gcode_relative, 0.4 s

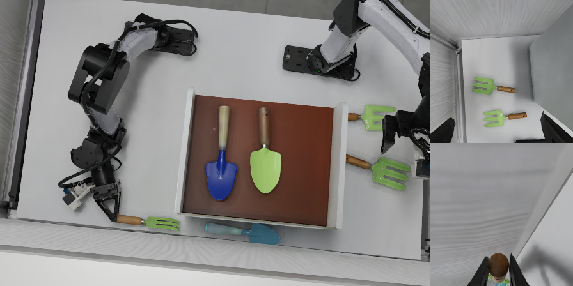R 512 -256 46, 90 39 -18, -16 -9 -98, 22. L 274 389 321, 48 -1 -88, 0 -100 1, 92. Camera 484 9 1367, -15 -2 -99, -16 99 0

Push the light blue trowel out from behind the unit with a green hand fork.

T1 G91 G1 X0.8 Y-0.3 Z1.2 A0.0 B-0.3 C0.1 S0.0
